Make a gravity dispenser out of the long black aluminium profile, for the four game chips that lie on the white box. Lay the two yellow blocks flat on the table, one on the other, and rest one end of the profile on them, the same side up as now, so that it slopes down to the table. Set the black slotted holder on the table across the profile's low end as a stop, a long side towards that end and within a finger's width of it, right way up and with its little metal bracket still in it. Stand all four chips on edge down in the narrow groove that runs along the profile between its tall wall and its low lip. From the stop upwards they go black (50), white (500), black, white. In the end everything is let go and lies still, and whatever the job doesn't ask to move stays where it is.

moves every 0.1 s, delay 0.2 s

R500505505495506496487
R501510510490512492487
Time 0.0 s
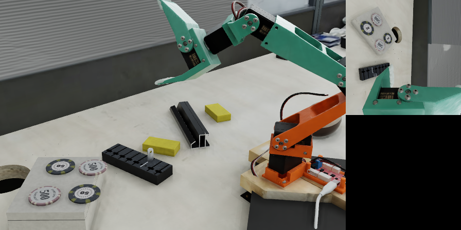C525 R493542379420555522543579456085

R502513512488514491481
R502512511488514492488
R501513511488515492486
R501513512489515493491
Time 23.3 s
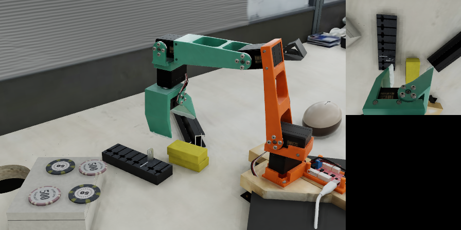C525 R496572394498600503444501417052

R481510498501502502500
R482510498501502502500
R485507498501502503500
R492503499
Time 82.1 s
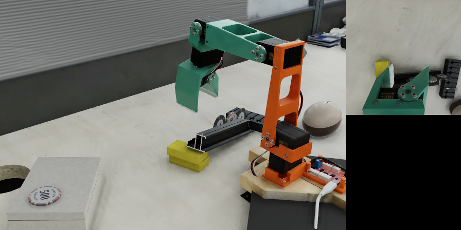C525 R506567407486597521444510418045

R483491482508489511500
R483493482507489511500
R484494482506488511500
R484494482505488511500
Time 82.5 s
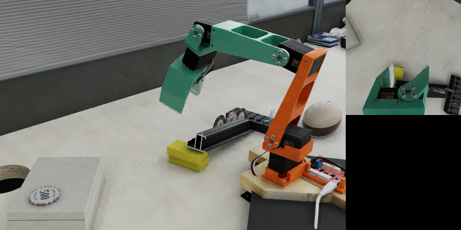C525 R500563400470591528456513411045

R483495482504488511500
R482496481504488512500
R482498480503488513500
R482498480502489513500
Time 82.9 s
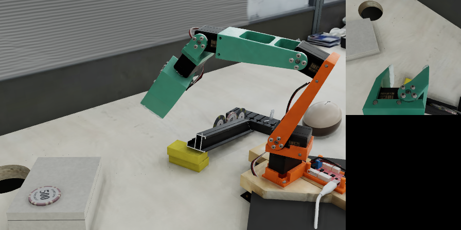C525 R492561393450582528470514406045

R482500479501489512500
R482501479500489511500
R481503479499490512500
R481505479499490512500
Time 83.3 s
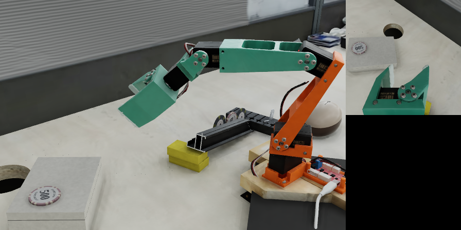C525 R484559384429568520485514402045

R481506478498490512500
R481507478497491513500
R480508478496492514500
R480508478496492514500
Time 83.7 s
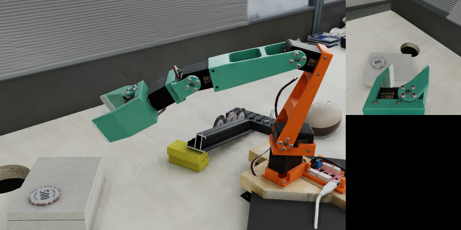C525 R475559374414551507498511401045

R489505488498496507500
R490505490497497506500
R486505487496496510500
R488507487497496509500
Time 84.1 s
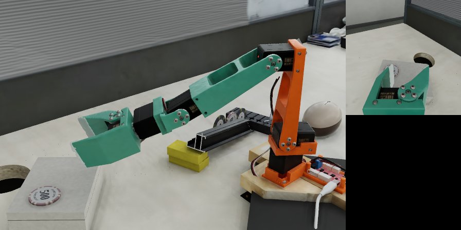C525 R468563366407537495508507401045

R493503493498498506500
R494503495498498504500
R493504493497498505500
R494504493498498504500
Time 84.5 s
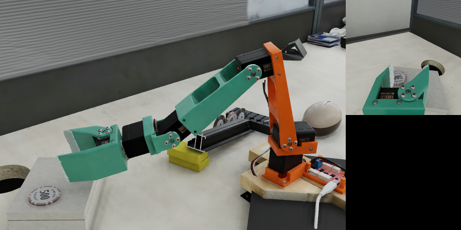C525 R464566362404525489512504401045

R495502495498499504500
R495502495498499504500
R494503495498499503500
R494503496498499504500
